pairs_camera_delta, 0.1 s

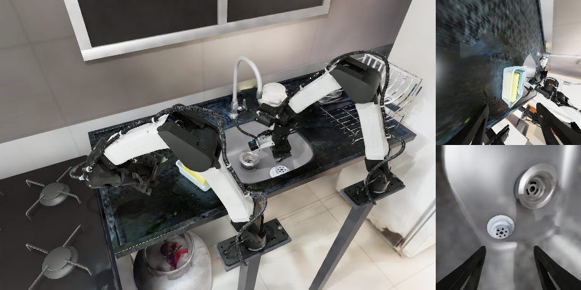R 226 34 1178, -1 62 78, -19 -77 61, 76. L -179 78 916, 40 1 92, 35 -93 -14, 75. Camera 794, 0 -73 -69

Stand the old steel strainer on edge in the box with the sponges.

R: position x=+21 y=+7 z=+1 rotation rx=-6.3 ry=-7.0 rz=-7.4 grip=+5 | L: position x=+0 y=+0 z=+0 rotation rx=+0.0 ry=+0.0 rz=+0.1 grip=+1
